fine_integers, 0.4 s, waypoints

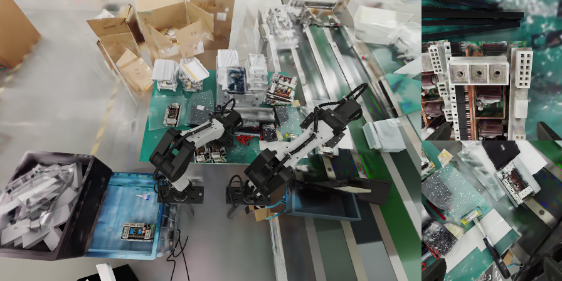R 215 -410 240, 41 -38 -83, -68 -74 0, 94. L 231 -12 67, 20 2 -98, 8 -100 0, 80. Camera -185 36 905, 46 -1 -89, 2 -100 2
21466,-40951,23951,26272,-10215,7968,9371,23117,-1176,6674,-31112,-1309,-3144,8028

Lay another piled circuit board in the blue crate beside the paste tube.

21492,-40972,23965,26272,-10213,7979,9400,23371,-1444,5815,-31036,-1295,-2981,8072
